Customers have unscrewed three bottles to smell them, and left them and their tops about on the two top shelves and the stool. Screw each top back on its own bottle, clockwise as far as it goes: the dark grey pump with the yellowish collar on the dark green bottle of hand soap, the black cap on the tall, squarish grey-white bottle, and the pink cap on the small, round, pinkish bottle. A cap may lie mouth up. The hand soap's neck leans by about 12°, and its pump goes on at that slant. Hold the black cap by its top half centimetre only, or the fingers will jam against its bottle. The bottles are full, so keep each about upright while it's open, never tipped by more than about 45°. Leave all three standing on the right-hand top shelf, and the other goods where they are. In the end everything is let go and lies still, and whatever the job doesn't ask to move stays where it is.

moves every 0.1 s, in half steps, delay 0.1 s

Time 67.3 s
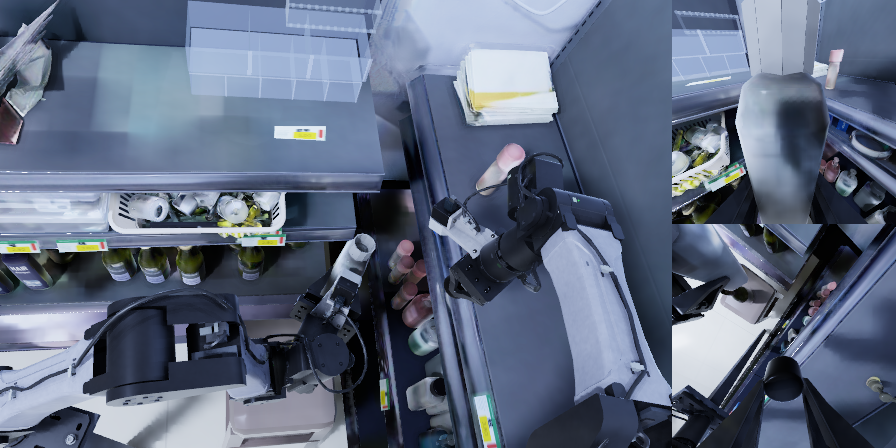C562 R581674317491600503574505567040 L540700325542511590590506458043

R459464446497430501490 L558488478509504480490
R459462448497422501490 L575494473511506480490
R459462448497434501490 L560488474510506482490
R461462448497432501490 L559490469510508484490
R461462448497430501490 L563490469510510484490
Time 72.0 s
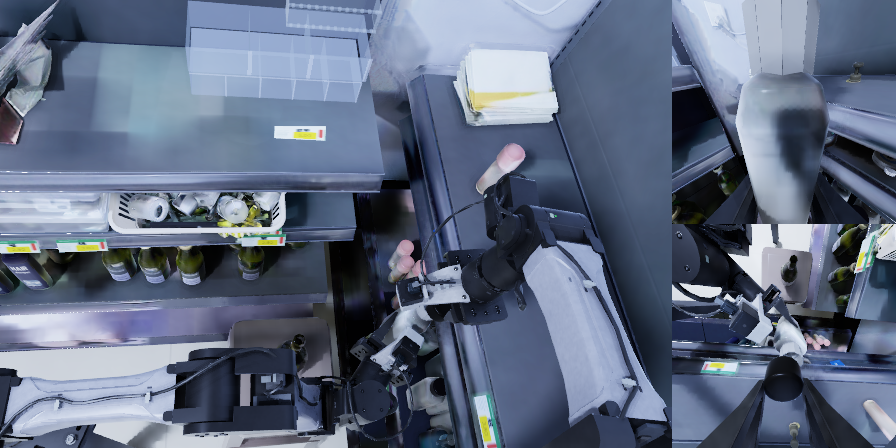C562 R573678309493600496482502598040 L570715311558499582581510443043

R499528521506500500500
R497528520506500500500
R498532518506498500500
R496532518
R497534516
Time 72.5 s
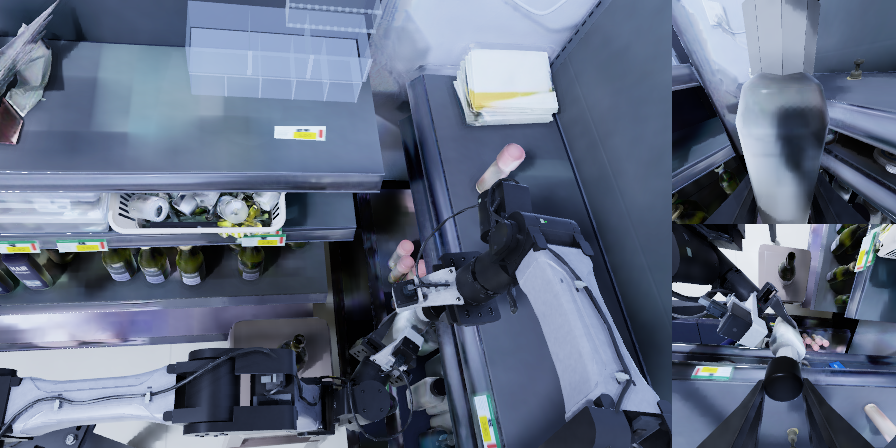C562 R573682310493600498482501598040 L570716311558501582581512443043

R496528511 L503490499
R495528509 L503486499500500494490
R494530504 L503486499501500492490
R492534504 L502486501501500492490
R489534502 L504486501501500492490
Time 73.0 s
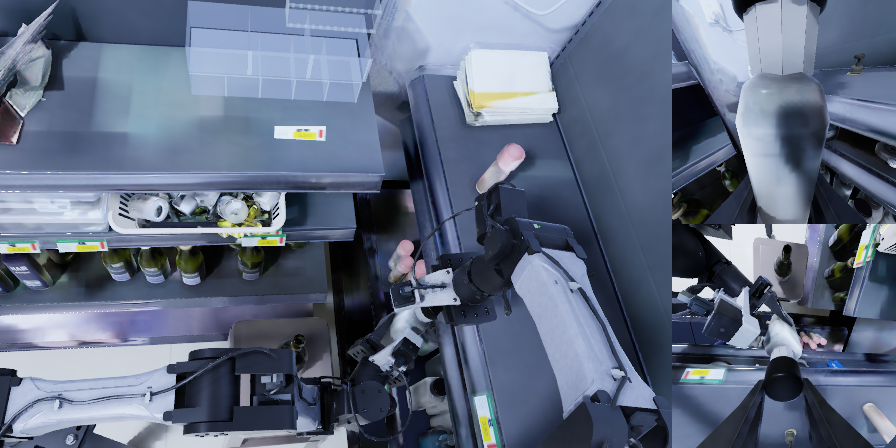C562 R573685312494600500482499598040 L569716311558501581581513442043

R490526503 L502492501
R492520504 L503494499
R492520504 L503492499
R492518504 L504490501
R492518504 L504490501
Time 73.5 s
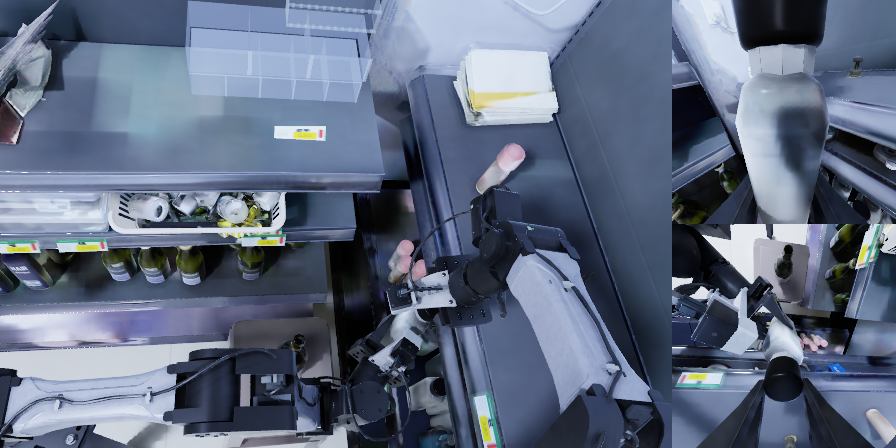C562 R573687312494600500482499598040 L569716311558501581581512442043

R494518504 L504490501
R494516504 L502490501
R495516502 L504490501
R495514502 L504488499
R495510502 L504486499
R495506502 L506482500
R497504501 L506480500
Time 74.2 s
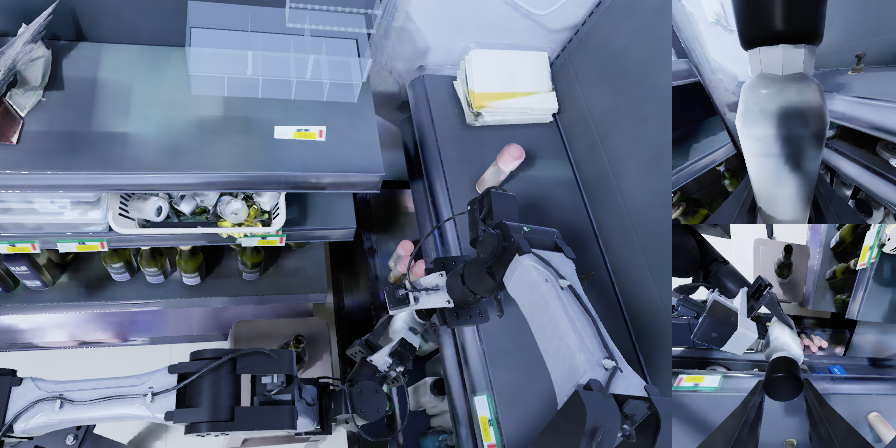C562 R572688312493600500481499598040 L569718312558501582581513443043

R498504499 L506480500
R499504497 L506480500
R499504497 L506482500
R499504497 L506482500
R497504497 L506482500
R499504497 L506482500
R499504497 L506482500
R497504497 L506484500
R499504497 L506484500
R499504497 L504484499
R498504495 L504484499
R498504495 L504484499
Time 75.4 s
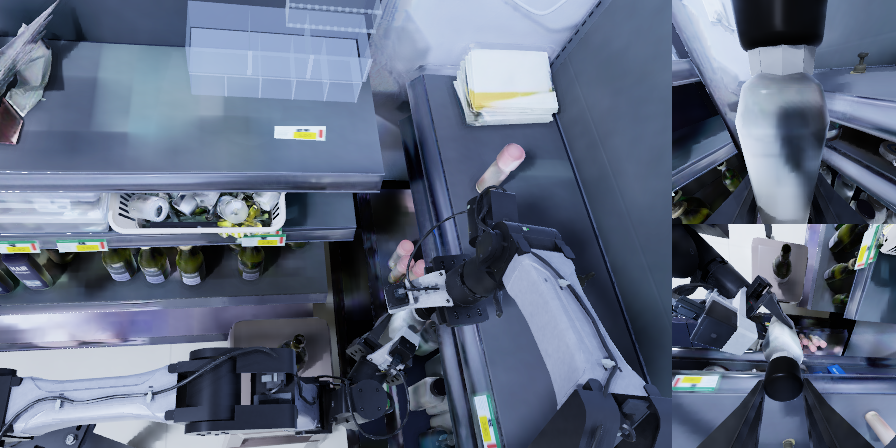C562 R572688313493600501481498598040 L569718312557501582581513443043

R498504495 L504484499
R498504495 L504484499
R498504495 L504484499
R498504495 L504486499
R498504495 L504486499
R498504495 L504486499
R498504495 L505486498
R498504495 L505486498
R498504495 L505486498
R498504493 L503486497
R498504493497488501500 L503486497
R498504493498476499500 L503486497
R498504493500466500500 L503486497
R498504493501460498500 L503486497
R498504495500470500500 L503488499
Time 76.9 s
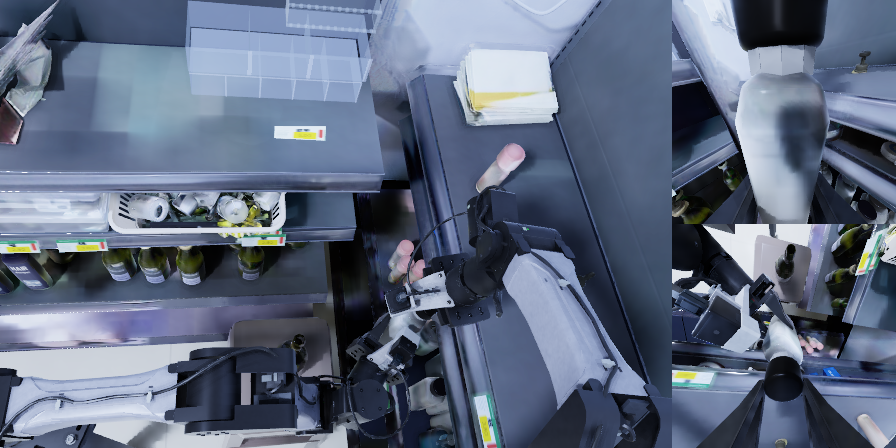C562 R572688313494600501473497596040 L569718312557502582582513444043

R498504493498480499500 L503488499
R498504493497488501500 L503488497
R498504493497492501500 L503488499
R498504493497494501500 L503488499
R498504493 L503488499
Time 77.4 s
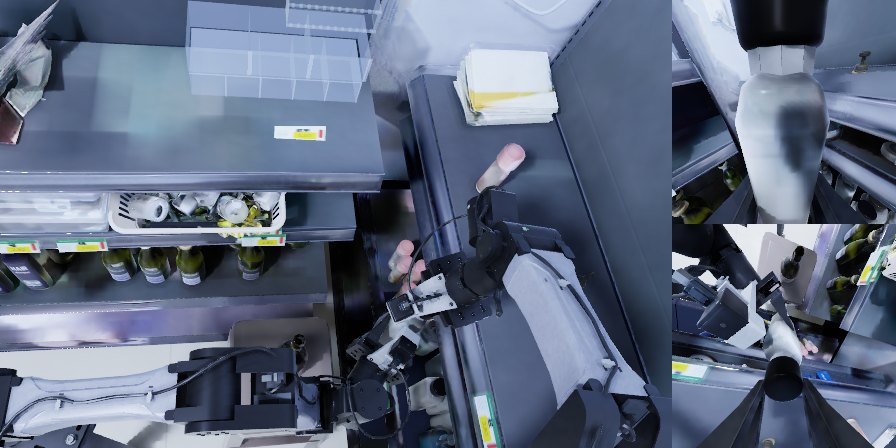C562 R572688313494600502464496593040 L569718312557502582582513444043

R498504493 L503488499
R498504493 L503488499
R498504495 L503488499
R498504493 L503488499
R498504493 L503488499
R498504495 L503488499
R498504495 L503488499
R498506495 L503488499
R498510493 L503488499
R498510495493522502500 L503488499
R498510495490548503500 L503488499
R498508495488568504500 L503488499
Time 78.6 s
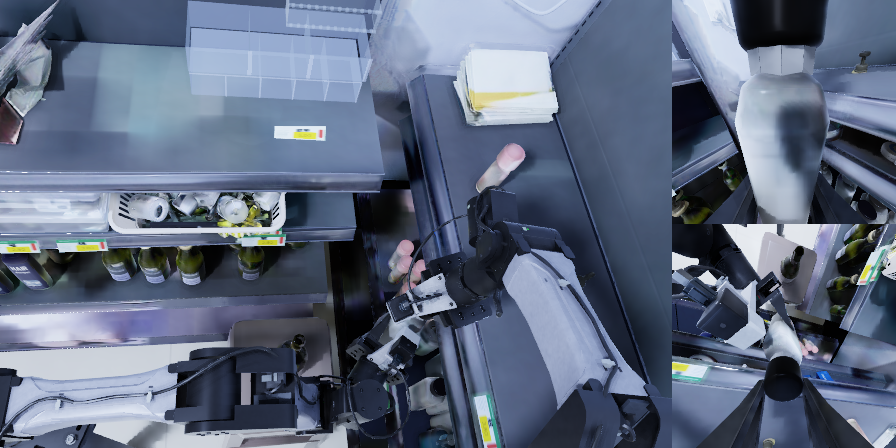C562 R572688313494600502467496594040 L569718312557502582582513444043

R498508495488580504500 L503490499
R498508495488586504500 L503488499
R498508495487590506500 L503490499
R498508495487590506500 L503490499
R496508494487592506500 L503490499
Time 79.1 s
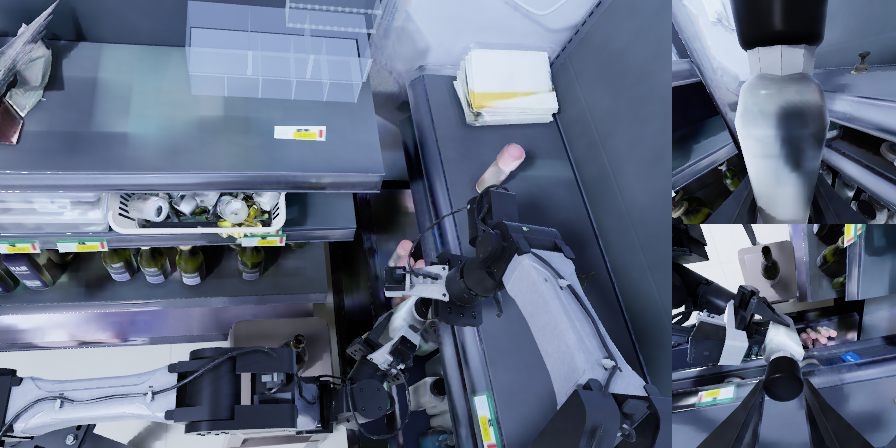C562 R573688313492600500512501599040 L569718312557502582581513444043

R496508494487592506500 L501490498
R496508494485592506500 L501490498
R496508494488566504500 L501490498
R496508494492542504500 L501490498
R496508494493522502500 L500490500
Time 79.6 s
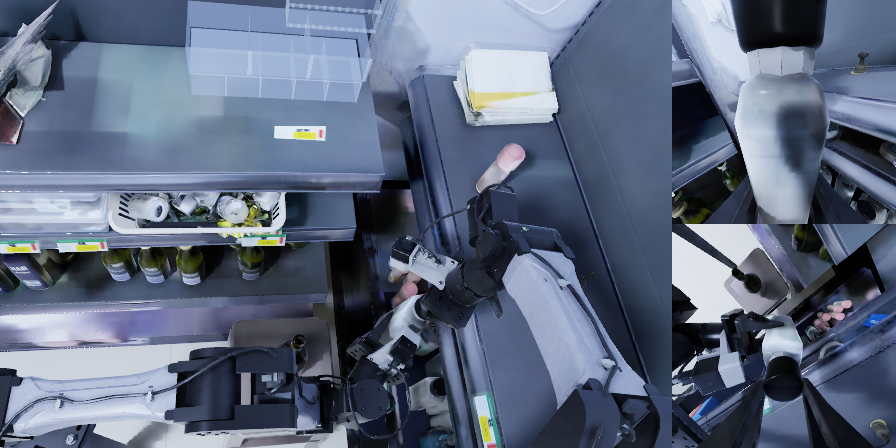C562 R573689312490599500557506582040 L569717312557501582581512443043

R498506495496514501500
R498506495496508501500
R498506495496506501500
R498506495
R498506495
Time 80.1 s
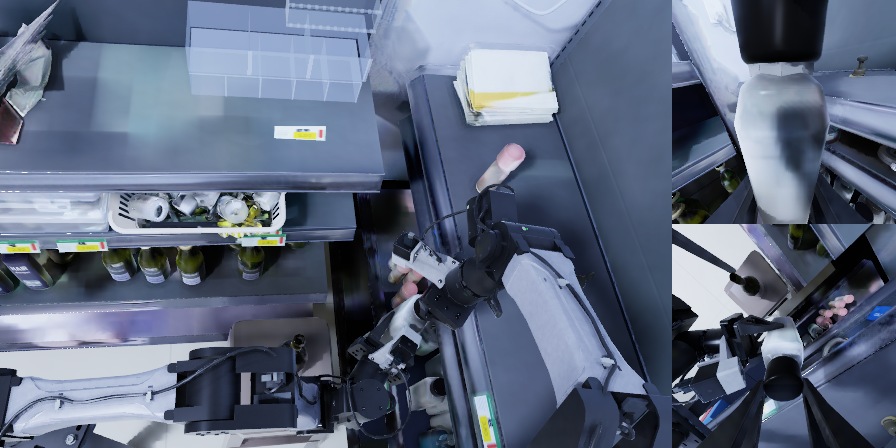C562 R573689312489599499562507578040 L569717312557501582581512443043

R498506495
R498506495
R498506495
R498506495
R498506495
R498510495
R497514497
R497514497493530502500
R498514495490558503500
R498514495488582504500
R498514495488594504500
R496514494485600506500
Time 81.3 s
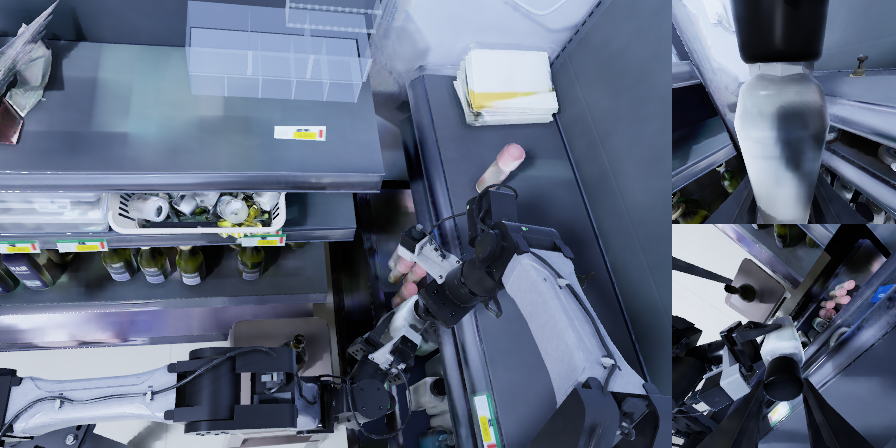C562 R573689312488599500579509561040 L569717312557501582581512443043

R496514492485602506500
R498510495485602506500
R497508497485602506500
R497508497488574504500
R497506497492546504500
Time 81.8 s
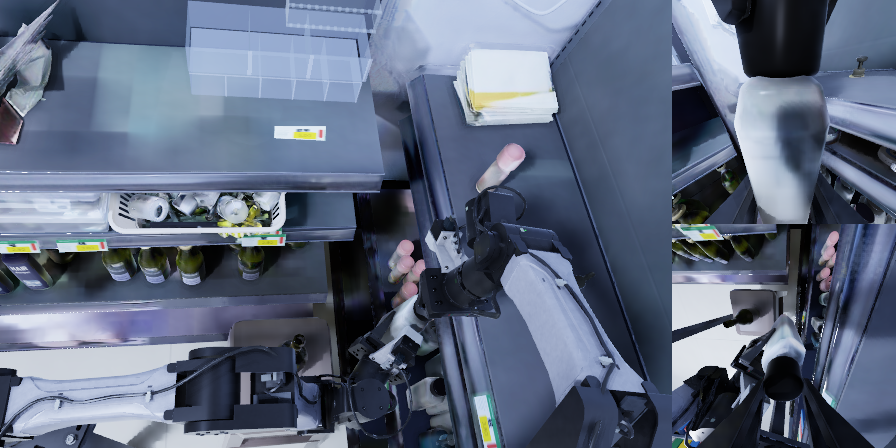C562 R574690311486599501599514506040 L569716312557501582581512443043

R495506496495524502500
R495506496496514501500
R497506497496508501500
R497506497497506501500
R497506497
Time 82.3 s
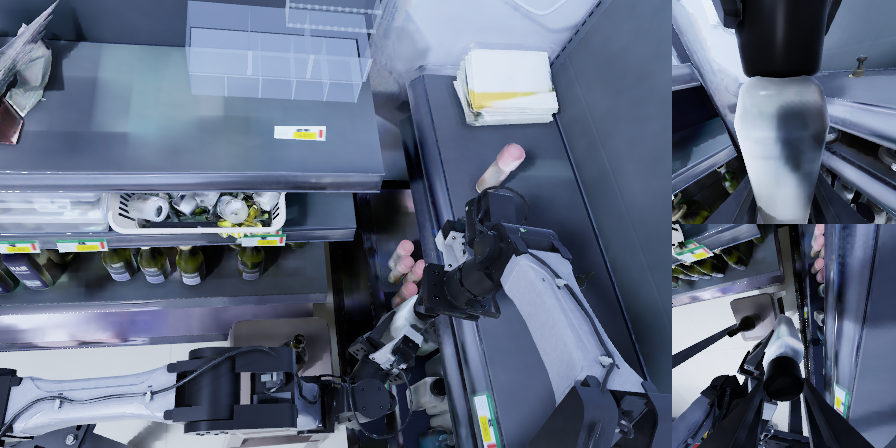C562 R574690311486599502599514492040 L569716312557501582581513443043

R495506496
R495506496
R495506496
R497506497
R497506497
R497506497
R495506496492544504500
R495506496488586504500
R497506497485622507500
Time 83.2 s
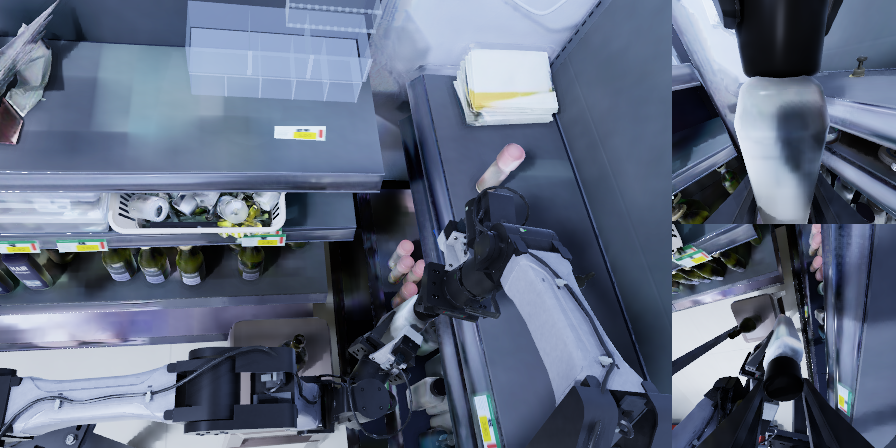C562 R573690311486599502597514483040 L569716312557501582581512443043

R497506497483640507500
R497506497480650508500
R499506497480654508500
R499504497480658508500
R499504497480658508500
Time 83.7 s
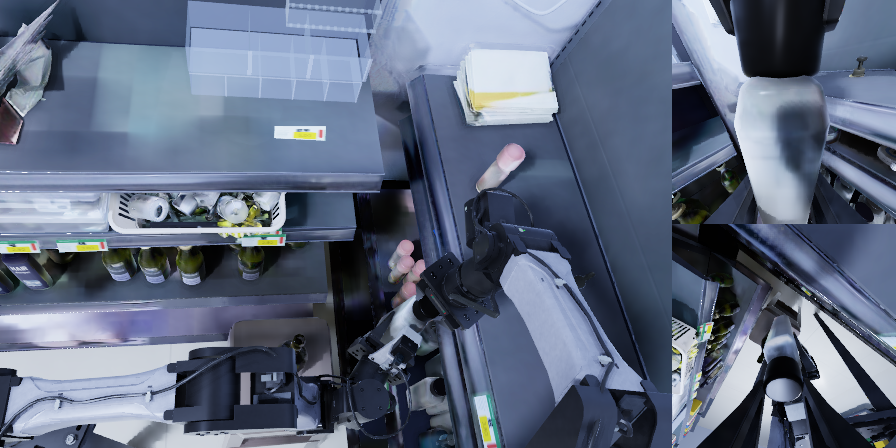C562 R572690310486599506554513417040 L569716312557501582581512443043

R499504497484618505500
R499504497488578504500
R495504502494560506500 L492496506502492501490
R494502506496552507500 L489496509503490503490
R494502506497546508500 L489496509503488503490
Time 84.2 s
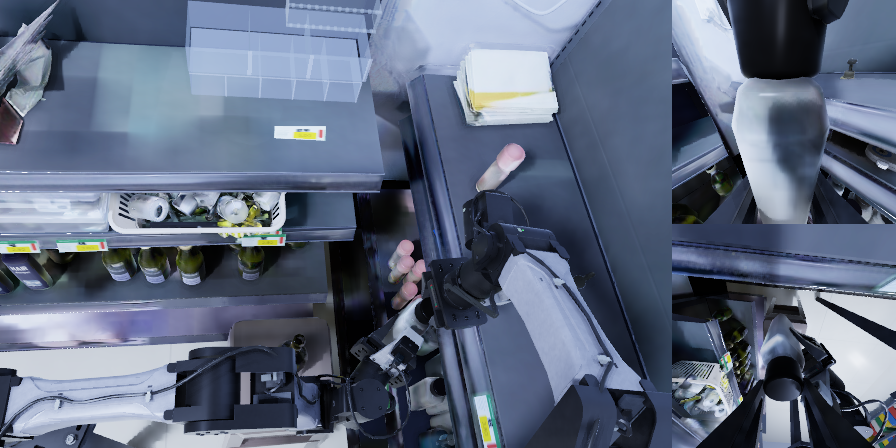C562 R572690309489599506517508402040 L571716311561501579579509439043

R494502506497542508500 L489496509503490503490
R494502506497540508500 L489496509503490503490
R494502506497538508500 L491496508503490503490
R496502505498538506500 L491496508503492503490
R498502506498538506500 L494496506503494503490
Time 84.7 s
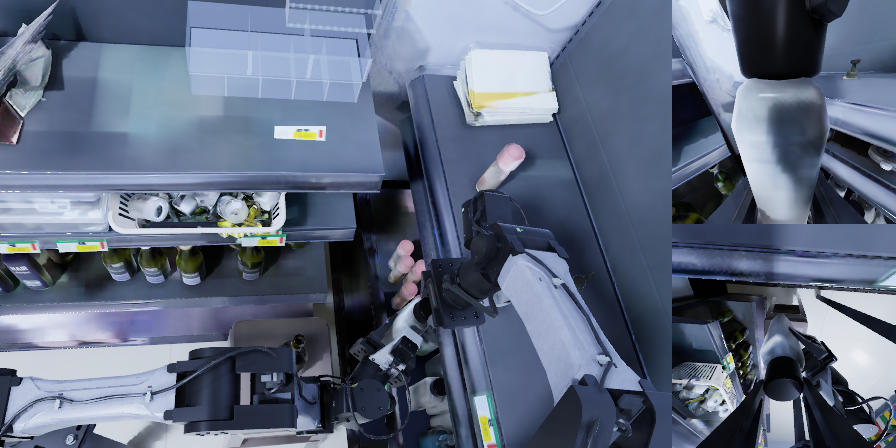C562 R572690309489599506514508401040 L570716311560501580580509440043

R499502504496538505500 L496496505
R499502504496538505500 L496496505
R499502504496538505500 L497498503
R501502504496540505500 L499498504
R501502503496540505500
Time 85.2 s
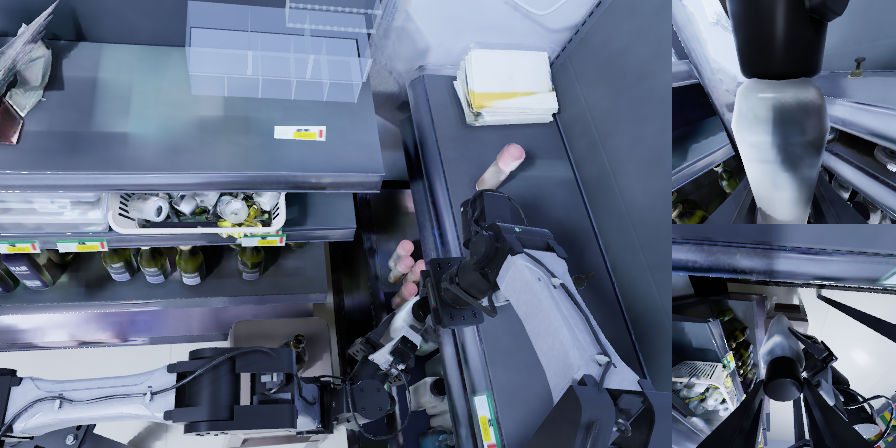C562 R571690309488599507515508401040 L569716312558501582581511443043

R504502501496540505500 L504498499
R504504501495540502500 L504498499
R504504499495538502500 L505498498
R506504500495538502500 L507498498
R506504500495538502500 L505498498
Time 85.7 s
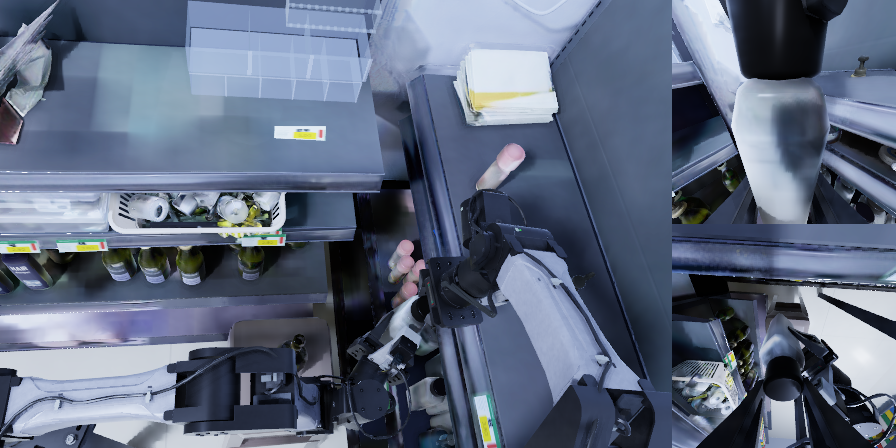C562 R571690309487599507514509401040 L569716312557501582582512444043

R506498500495536502490 L505498498
R506492500495536502490 L505498498
R506492500495536502514 L505498498
R506492500495536502509 L505498498
R508492501496530501506 L507500498497504497490
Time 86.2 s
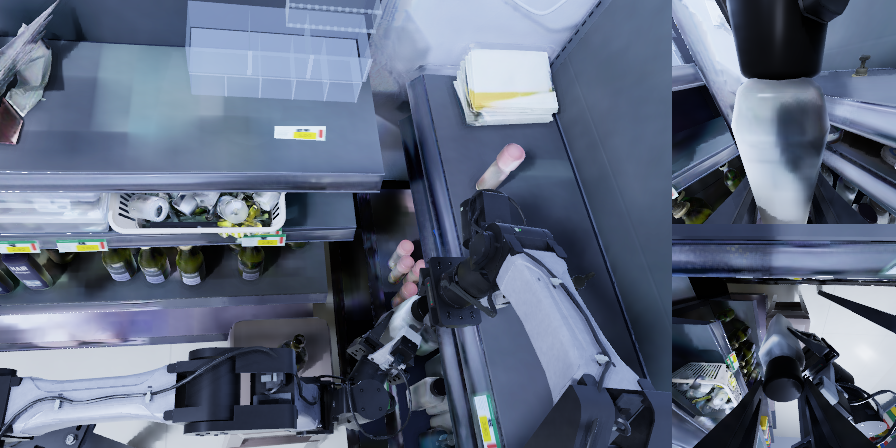C562 R570691309486599506507507401047 L569714313556499583582513445043

R513484500501518498500 L502530494494506500490
R500500500500500500500 L500500500500500500490
hold
hold
L503502497
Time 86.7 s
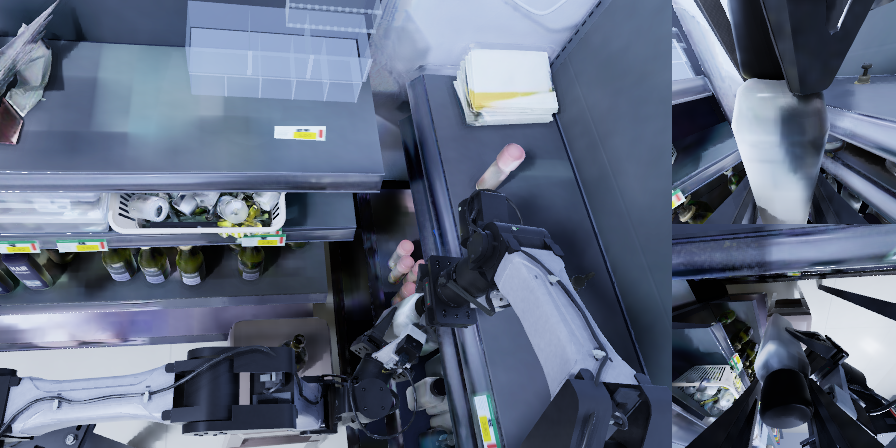C562 R569691310485599507503507400050 L569712313554498584584515447043

R505500498 L506502496498504495490
R505500498 L506500496498504495490
R508480496498502499504 L506500496498504495490
R510460495 L506500496498504495490
R516430497501502498500 L505502498
R522404497 L503506499
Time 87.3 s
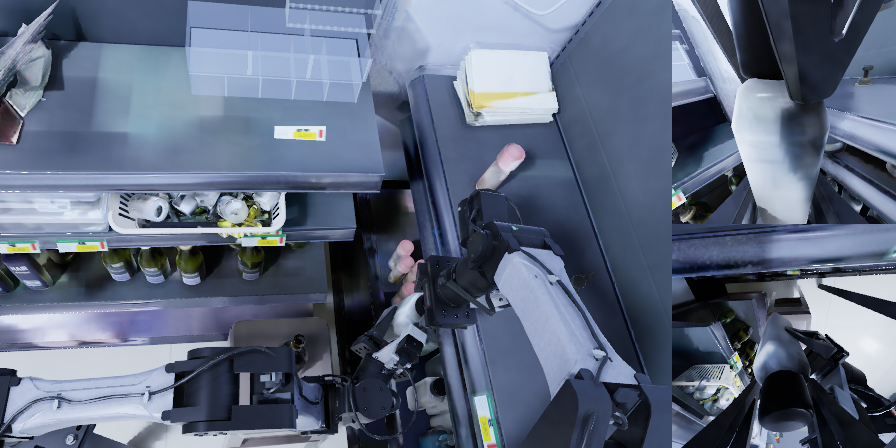C562 R569690310484599506503507400053 L569710313553496585584513448043

R526384498504500495500 L500516500
R526402498506500496500 L496534499498502512490
R550412509517504487500 L494552500498502518490
R571422516528506480500 L492560499499502521490
R573420523533506477500 L492560499499502521490
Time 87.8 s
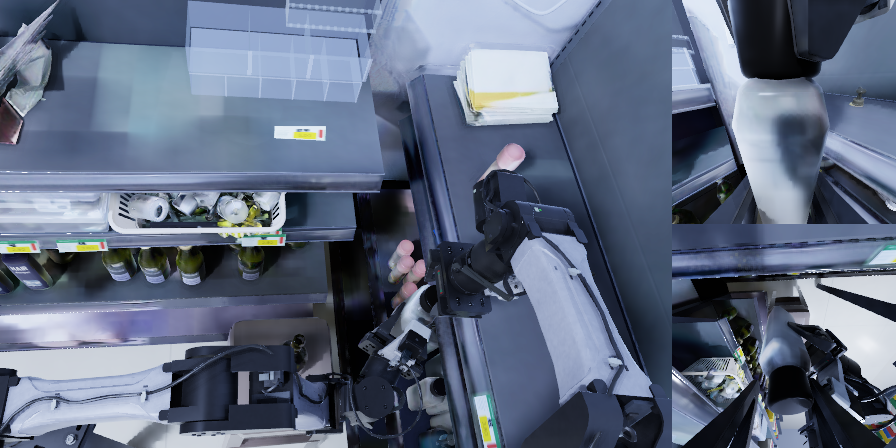C562 R571681311484599506504506400054 L571704313553492584585505447043

R585410535541506472500 L491558501499502521490
R594404547550506466500 L489556501499500521490
R593410551549506468500 L489550501499500516490
R594406551551506467500 L490514492497508514490
R595406549550504466500 L491476484496518507490
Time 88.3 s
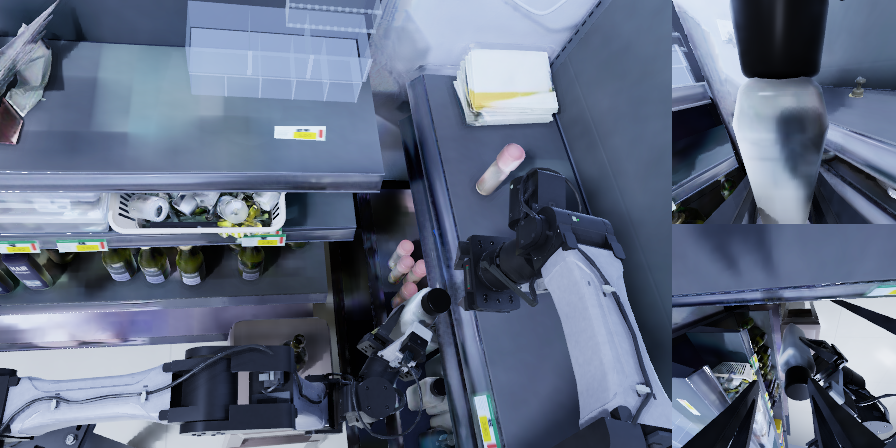C562 R581675314492598520502520402054 L571707312555496583583510445043

R598402546550506464500 L496436475495524502490
R614392550555508462500 L516364465493534489490
R593404538545508467500 L531340472495526473490
R569418528535506472500 L533350484496516467490
R576410532540506469500 L527356476495520471490
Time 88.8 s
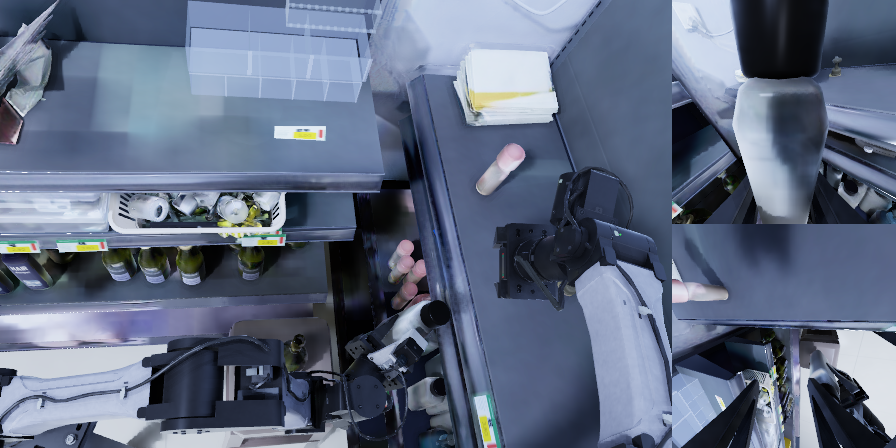C562 R594668321503593538503537407054 L569706307568506573571517432043

R600392541549508462500 L536368464493530477490
R594396534546510465500 L527386469496526480490
R607380539552512461500 L547358461496532473490
R603380539552510461500 L554356459497532472490
R609376539554512459500 L559354457496532473490
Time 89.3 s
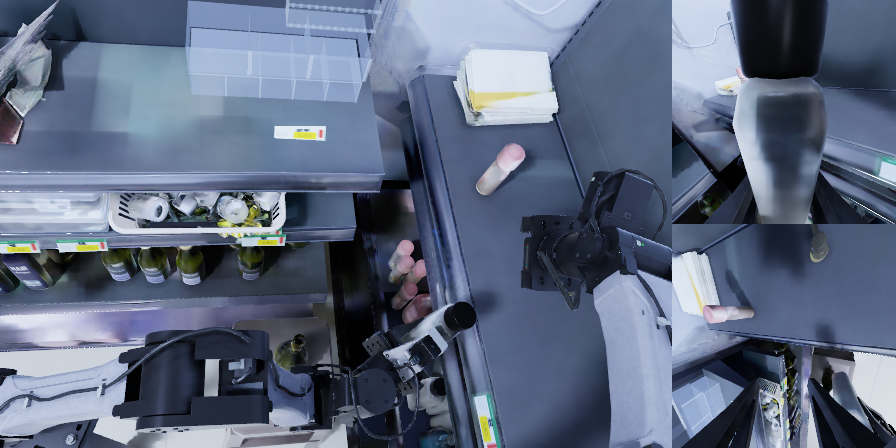C562 R604663326512586550506550414054 L574695302580506560559511420043

R588386528544510464500 L549366468499522472490
R583382528545510462500 L553354468498522470490
R563390519539508467500 L539360478500514468490
R555396512533510471500 L550350466498520468490
R545404505527510476500 L538352475498514468490
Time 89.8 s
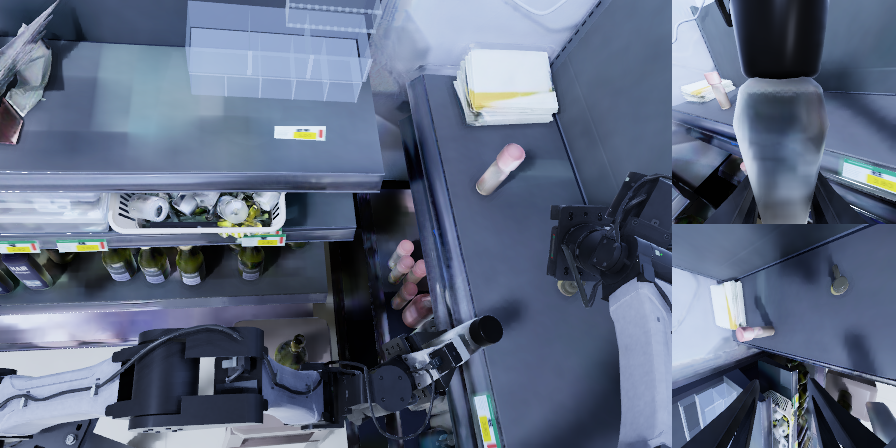C562 R614659331520576561510561421054 L581692296588509547546509412043

R538408500527510477500 L532356481498510468490
R538408500524510479500 L539348471498514468490
R536410500524510479500 L535352478501510466490
R532416498522508480500 L529354483501506466490
R523434501518506485500 L534348474499512466490
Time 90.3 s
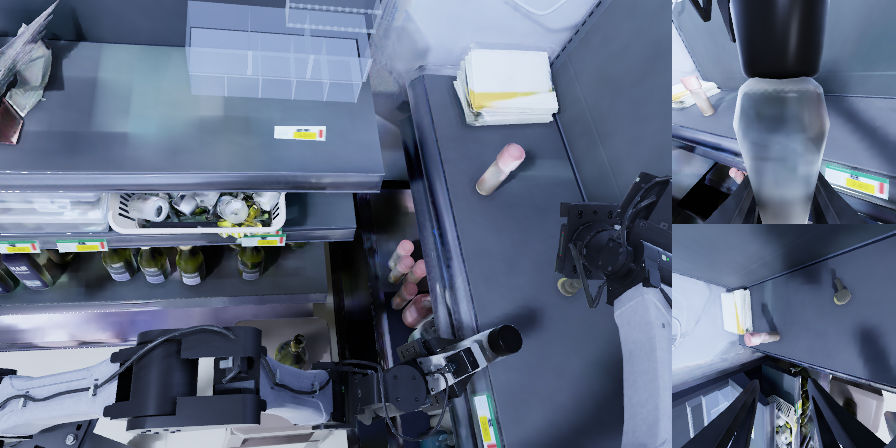C562 R617654331525572565512564424054 L586688292592510539538507408043

R513458505511504491500 L528358480500508468490
R506480506505502498500 L525356488499506466490
R502494505 L539352473499514466490
L536360476499512466490
R499506502 L529360483499508466490
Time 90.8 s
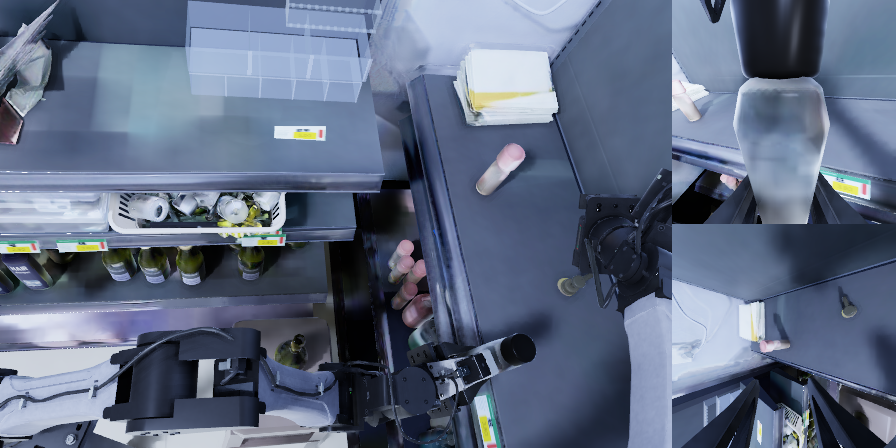C562 R619647332531566569514568428054 L589686288594511532531506405043

R499506502 L539366467497516465490
R499508502 L542378464498518470490
R497508501 L560376447496528467490
R497510501 L571390435495536466490
R497510501 L563418439495532471490
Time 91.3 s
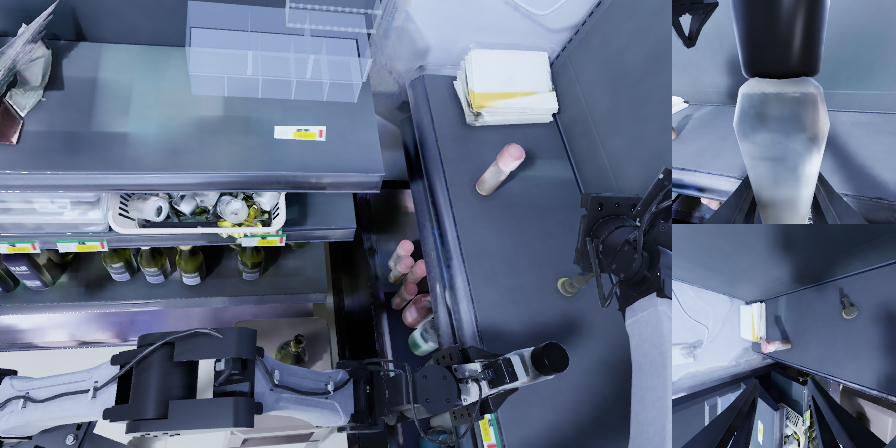C562 R620646332531565569514569429054 L597676282598506520520502402043

R497510501 L562458441496530480490
R497510501 L558486448498524489490
R497510501 L558490454498520489490
R498510499 L549480462498516489490
R496506499 L540464469499512485490
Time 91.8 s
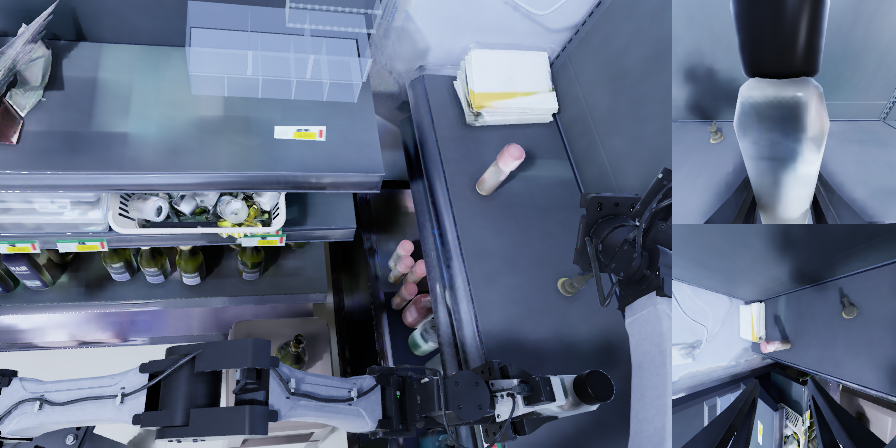C562 R620647332531566569514568428054 L608675272600503503503498400043

R496504499 L533452477498506480490
R496504499 L529444483499504478490
R496504499 L526444486499502478490
R498504499 L524448487501502479490
R498504499 L521452488500500481490
